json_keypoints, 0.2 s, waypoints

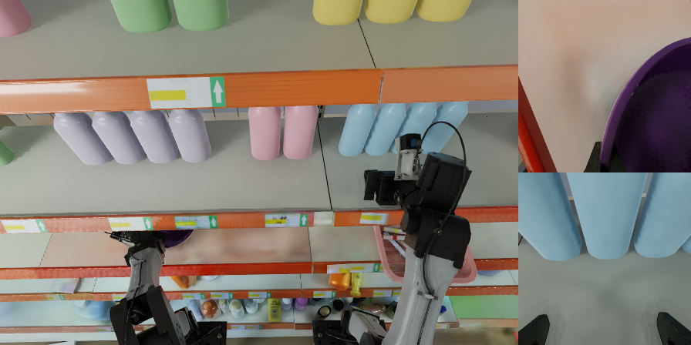R 279 -275 405, 83 1 -57, 0 -100 -2, 92. L 258 381 56, 40 38 -84, 90 -34 27, 7. Camera -106 3 984, 57 2 -82, 0 -100 -3
{"right": {"points": [179.8, -276.3, 472.8, 278.8, -219.1, 406.1, 278.7, -331.2, 404.0]}, "left": {"points": [210.7, 336.0, 156.6, 270.3, 376.5, 59.7, 246.3, 385.6, 52.4]}}

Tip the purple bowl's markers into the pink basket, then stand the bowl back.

{"right": {"points": [179.8, -276.3, 472.9, 278.9, -219.0, 406.2, 278.8, -331.2, 404.2]}, "left": {"points": [199.7, 459.0, 167.9, 252.8, 513.5, 74.5, 234.2, 518.4, 68.9]}}
